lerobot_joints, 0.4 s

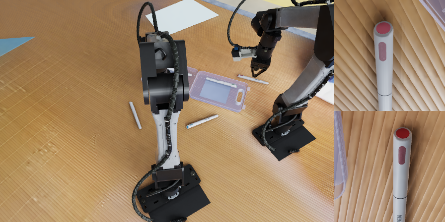R joints -17 87 55 -59 0 -58, 229 -300 58, -2 -1 -100, 66 -75 -1, 37. L joints -23 108 78 -61 1 -18, 312 99 52, -2 0 -100, -7 -100 0, 37. Camera -178 332 720, 50 -27 -82, -47 -88 0
{"right_j1.pos": -16.6, "right_j2.pos": 86.6, "right_j3.pos": 54.7, "right_j4.pos": -59.1, "right_j5.pos": 0.5, "right_j6.pos": -57.9, "right_grip.pos": 40, "left_j1.pos": -22.6, "left_j2.pos": 107.9, "left_j3.pos": 77.7, "left_j4.pos": -60.9, "left_j5.pos": 0.6, "left_j6.pos": -18.4, "left_grip.pos": 39}

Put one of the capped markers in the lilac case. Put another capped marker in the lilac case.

{"right_j1.pos": -16.8, "right_j2.pos": 90.8, "right_j3.pos": 50.2, "right_j4.pos": -50.0, "right_j5.pos": 0.3, "right_j6.pos": -56.7, "right_grip.pos": 40, "left_j1.pos": -22.0, "left_j2.pos": 109.9, "left_j3.pos": 72.5, "left_j4.pos": -53.2, "left_j5.pos": 0.1, "left_j6.pos": -17.8, "left_grip.pos": 39}
